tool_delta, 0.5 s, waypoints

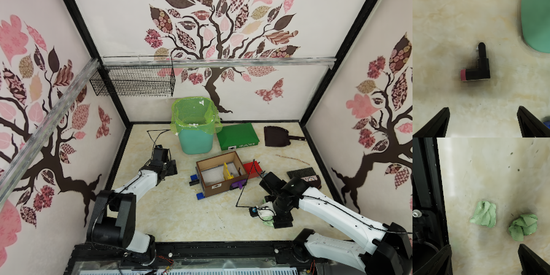R 272 799 250, 1 100 0, -11 0 99, 80. L -218 813 486, -8 80 59, 99 -3 17, 81. Camera 889, -1 76 64, 100 1 0

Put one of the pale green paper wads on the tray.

L520492510509507494501
